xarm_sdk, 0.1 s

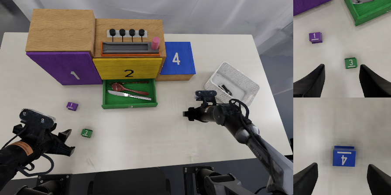R 264 -293 67, 18 -1 -98, -4 -100 0, 63. L 205 218 201, 44 -17 -88, -42 -91 -3, 43. Camera 150 -6 707, 29 -10 -95, -5 -99 9
right.set_servo_cartesian([263.9, -292.7, 66.5, -179.9, -10.3, -2.2])
right.set_gripper_position(539)
left.set_servo_cartesian([205.5, 218.4, 201.2, -177.8, -28.2, -25.7])
left.set_gripper_position(370)

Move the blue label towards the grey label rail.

right.set_servo_cartesian([264.1, -293.0, 66.4, -179.9, -10.3, -2.3])
right.set_gripper_position(543)
left.set_servo_cartesian([207.2, 217.7, 210.4, -180.0, -30.1, -21.5])
left.set_gripper_position(372)
